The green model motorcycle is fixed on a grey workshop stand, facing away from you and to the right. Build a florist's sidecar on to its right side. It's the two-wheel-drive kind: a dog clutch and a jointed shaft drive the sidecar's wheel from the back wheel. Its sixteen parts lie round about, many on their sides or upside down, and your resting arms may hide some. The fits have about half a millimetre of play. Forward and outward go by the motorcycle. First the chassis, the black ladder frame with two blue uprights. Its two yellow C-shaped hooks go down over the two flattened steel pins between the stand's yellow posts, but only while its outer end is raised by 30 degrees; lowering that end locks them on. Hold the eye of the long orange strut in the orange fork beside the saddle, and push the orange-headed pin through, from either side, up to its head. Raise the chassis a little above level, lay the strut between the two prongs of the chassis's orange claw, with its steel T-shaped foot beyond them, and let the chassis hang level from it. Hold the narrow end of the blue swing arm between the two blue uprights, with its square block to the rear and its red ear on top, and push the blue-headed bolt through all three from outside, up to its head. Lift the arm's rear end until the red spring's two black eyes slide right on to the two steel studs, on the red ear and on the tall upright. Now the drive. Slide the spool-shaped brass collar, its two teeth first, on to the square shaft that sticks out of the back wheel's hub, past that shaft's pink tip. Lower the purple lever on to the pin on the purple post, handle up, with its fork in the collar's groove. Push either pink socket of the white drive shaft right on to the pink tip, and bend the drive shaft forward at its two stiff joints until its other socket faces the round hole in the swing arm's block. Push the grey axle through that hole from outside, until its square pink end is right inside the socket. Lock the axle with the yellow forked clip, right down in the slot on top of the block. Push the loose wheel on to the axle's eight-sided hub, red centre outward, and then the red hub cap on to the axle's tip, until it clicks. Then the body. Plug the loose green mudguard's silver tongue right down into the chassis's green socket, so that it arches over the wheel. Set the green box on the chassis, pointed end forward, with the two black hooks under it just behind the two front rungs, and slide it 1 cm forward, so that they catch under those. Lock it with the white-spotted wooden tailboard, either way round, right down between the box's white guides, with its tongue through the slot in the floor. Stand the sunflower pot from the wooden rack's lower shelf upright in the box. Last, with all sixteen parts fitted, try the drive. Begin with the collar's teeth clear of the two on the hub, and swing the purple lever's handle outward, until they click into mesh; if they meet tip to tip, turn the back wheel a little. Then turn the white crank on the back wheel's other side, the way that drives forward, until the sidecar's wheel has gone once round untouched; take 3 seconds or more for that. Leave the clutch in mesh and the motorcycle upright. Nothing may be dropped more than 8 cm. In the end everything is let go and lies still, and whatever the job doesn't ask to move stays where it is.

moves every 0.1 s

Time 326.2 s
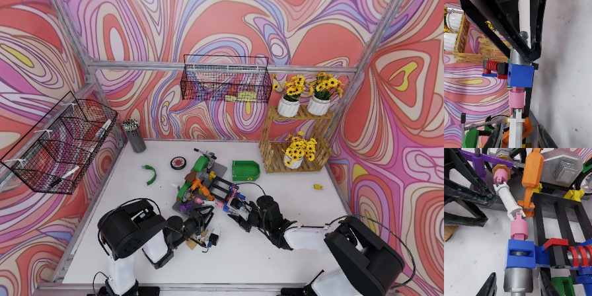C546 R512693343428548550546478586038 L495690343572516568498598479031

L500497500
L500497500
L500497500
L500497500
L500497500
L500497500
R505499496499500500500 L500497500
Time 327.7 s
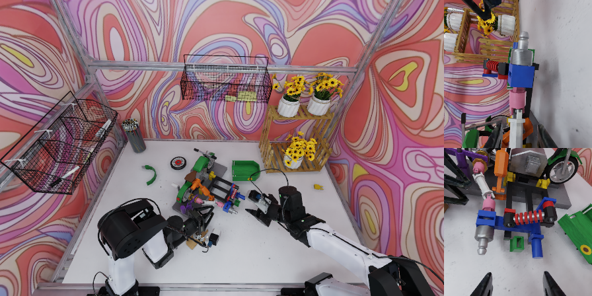C546 R531682345435554553548476584045 L495690343572516567499598479031

R535509504487494483500 L500497500
R535513503486493482500 L500497500
R535515503486494483500 L500497500
R535514502486494483500 L500497500
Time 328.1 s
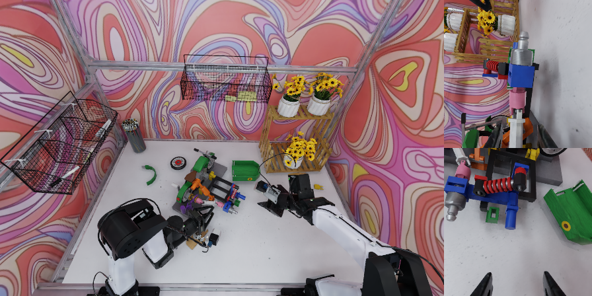C546 R544682350444569546543476587045 L495690343572516567499598479031

R536513503487493483500 L500497500
R535511504487494484500 L500497500
R537512506487495483500 L500497500
R539513506487495482500 L500497500
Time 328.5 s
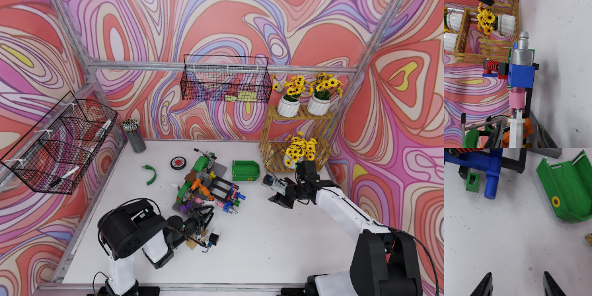C546 R555682356453580538537479590045 L495690343572516567499598479031

R538513505488496483500 L500497500
R539513505487496483500 L500497500
R540513505487496482500 L500497500
R538512507487496483500 L500497500
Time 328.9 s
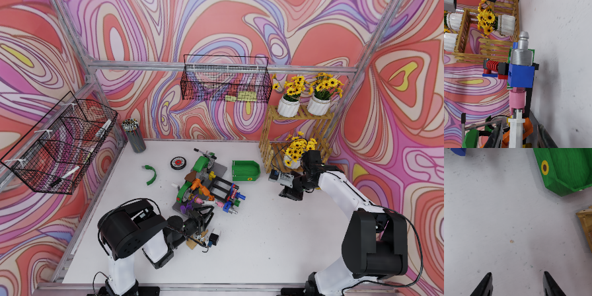C546 R567683362466589531532480593045 L495690343572516567499598479031

R540513506487497482500 L500497500
R541514506486497482500 L500497500
R540514505486497483500 L500497500
R541514506486497483500 L500497501
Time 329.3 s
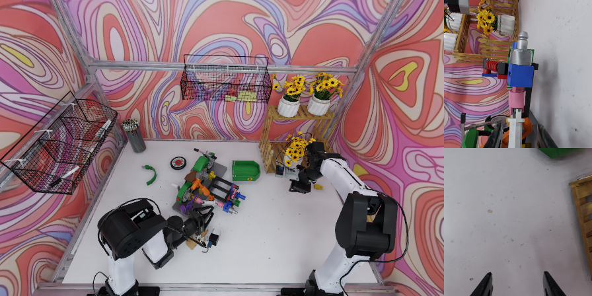C546 R580685368480595524528482594045 L495691343572516567499598479031

R541514505485497482500 L500496501
R539514505485498483500 L501496501
R540515504485498483500 L500497501
R541516503484498483500 L501496501
